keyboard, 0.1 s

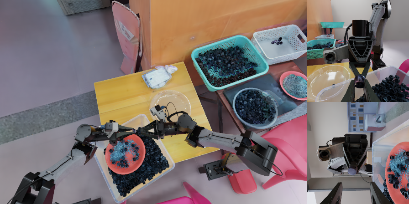R -43 771 183, -99 2 -10, 2 100 0, 44. L -94 766 183, 99 -3 10, 10 -2 -100, 15. Camera 966, 0 92 39, 100 0 0

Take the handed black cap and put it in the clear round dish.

L> x5
